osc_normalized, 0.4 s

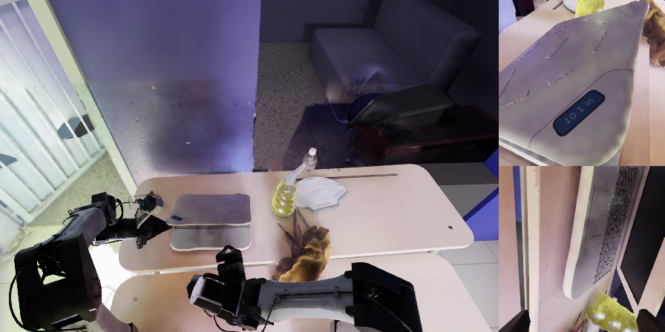R 211 19 78, 83 9 -56, 54 15 83, 85. L 321 208 94, 29 -85 -45, -93 -36 8, 0. Camera -92 -4 800, 68 -5 -73, -5 -100 2

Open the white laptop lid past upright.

[0.002, 0.000, -0.001, 0.002, -0.004, -0.002, -0.79, 0.227, -0.008, 0.212, -0.003, 0.003, 0.079, 1.00]
